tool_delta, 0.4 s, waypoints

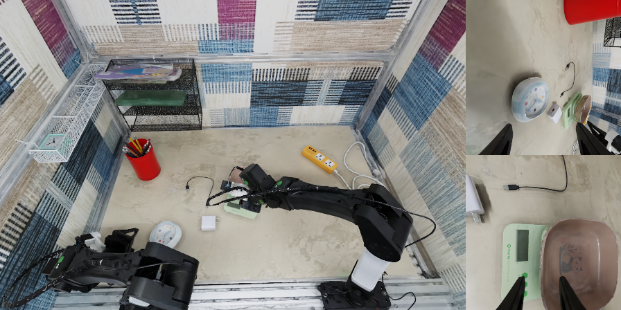R 31 771 447, -37 81 45, 27 -37 89, 36. L -317 744 276, 21 65 73, 28 -76 59, 66. Camera 875, -1 77 64, 100 1 0

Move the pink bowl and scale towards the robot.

R500500500500500500499 L459458546469472507499
